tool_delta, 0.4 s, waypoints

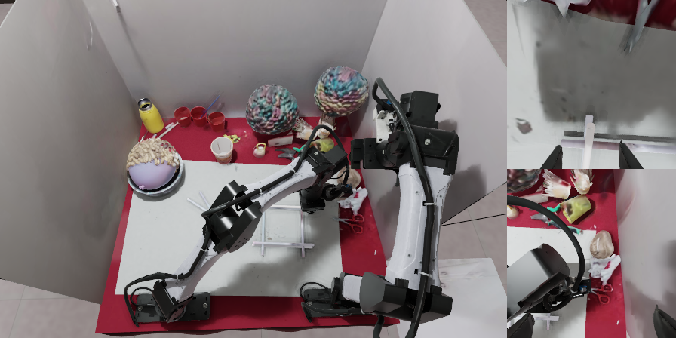R 273 624 385, 0 88 48, 100 0 0, 92. L 164 883 374, 11 99 -2, 5 -2 -100, 42. Camera 931, -1 87 49, 100 1 0

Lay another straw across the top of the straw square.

R500500500500500500501 L447504448516506438494
